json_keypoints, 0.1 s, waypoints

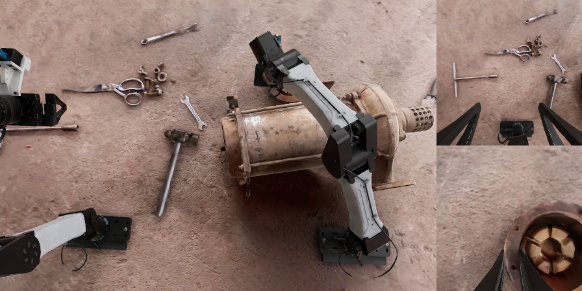R 493 -126 55, 38 -5 -92, -7 -100 2, 22. L 275 427 296, 42 0 -91, -1 -100 0, 95. Camera 56 -3 882, 24 4 -97, 5 -100 -3
{"right": {"points": [446.6, -120.7, 165.9, 494.2, -105.3, 54.7, 491.1, -147.6, 55.6]}, "left": {"points": [224.5, 427.7, 404.4, 275.0, 369.9, 295.8, 275.6, 484.5, 295.4]}}

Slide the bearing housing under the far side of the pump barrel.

{"right": {"points": [417.3, -100.7, 167.2, 450.1, -90.3, 51.8, 449.3, -110.3, 51.5]}, "left": {"points": [224.4, 427.8, 404.4, 274.8, 369.8, 295.8, 275.4, 484.4, 295.4]}}
